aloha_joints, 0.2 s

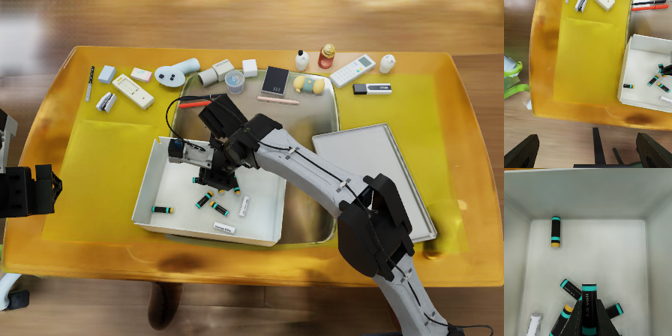R joints 41 138 121 -50 -24 -34, 377 111 77, 1 55 -83, 99 -14 -8, 13. L joints 12 76 97 -84 5 11, 272 355 307, 47 1 -88, 0 -100 -1, 92. Camera 36 21 818, 44 -3 -90, -6 -100 0
[0.215, 1.326, 1.701, -1.461, 0.090, 0.199, 1.00, 0.716, 2.408, 2.120, -0.865, -0.421, -0.594, 0.14]

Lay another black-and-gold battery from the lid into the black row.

[0.215, 1.326, 1.701, -1.461, 0.090, 0.199, 1.00, 0.779, 2.507, 2.273, -0.840, -0.385, -0.513, 0.00]
